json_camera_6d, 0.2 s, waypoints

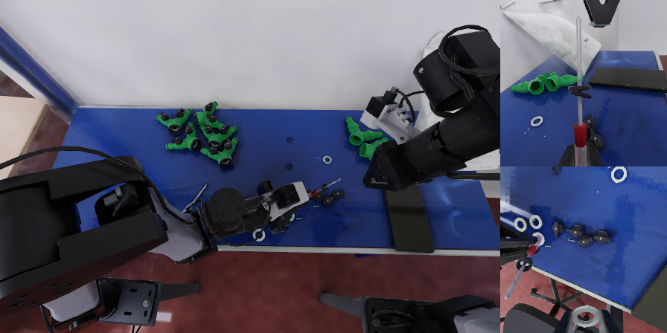R 218 22 414, -23 39 89, 93 -17 32, 22. L 116 62 488, 94 -25 22, 31 90 -29, 10. Camera 549, -4 -43 -90
{"right": {"position": [0.218, 0.022, 0.414], "rotation": [-0.273, -0.905, 0.326, 0.934, -0.167, 0.317], "gripper": 0.022}, "left": {"position": [0.116, 0.062, 0.488], "rotation": [0.129, -0.347, -0.929, 0.309, 0.904, -0.295], "gripper": 0.010}}

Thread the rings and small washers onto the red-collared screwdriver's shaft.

{"right": {"position": [0.190, 0.015, 0.384], "rotation": [-0.247, -0.906, 0.345, 0.908, -0.091, 0.410], "gripper": 0.014}, "left": {"position": [0.116, 0.061, 0.488], "rotation": [0.130, -0.351, -0.928, 0.312, 0.902, -0.298], "gripper": 0.000}}
